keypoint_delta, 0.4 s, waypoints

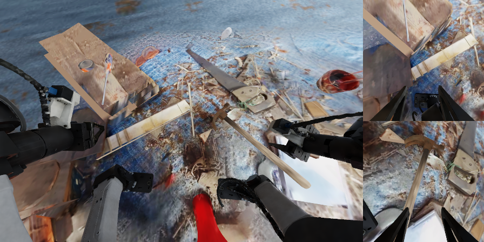R 324 436 110, -30 86 42, 50 -23 84, 61. L -278 339 113, 0 86 51, 100 1 -2, 59. Camera 554, -3 93 37, 100 3 0

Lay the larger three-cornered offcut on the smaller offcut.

R378492538544514430473529446 L500500500505500500496500500
